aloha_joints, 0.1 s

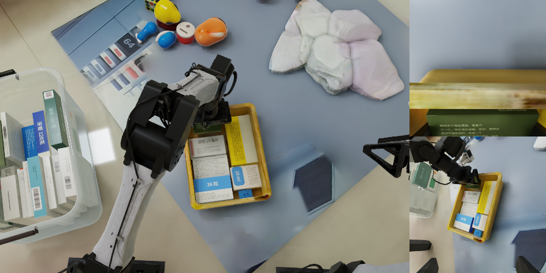R joints -43 97 70 -80 -53 -66, 274 -295 338, 42 70 -58, 41 -71 -57, 70. L joints -23 150 103 -44 0 -33, 424 46 57, 0 0 -100, 17 -99 0, 82. Camera 50 40 971, 34 1 -94, 4 -100 1
[-0.407, 2.610, 1.806, -0.770, 0.000, -0.582, 0.86, -0.749, 1.690, 1.220, -1.388, -0.925, -1.159, 0.74]

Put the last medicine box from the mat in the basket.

[-0.404, 2.627, 1.841, -0.779, 0.009, -0.570, 0.83, -0.749, 1.690, 1.220, -1.388, -0.925, -1.159, 0.73]
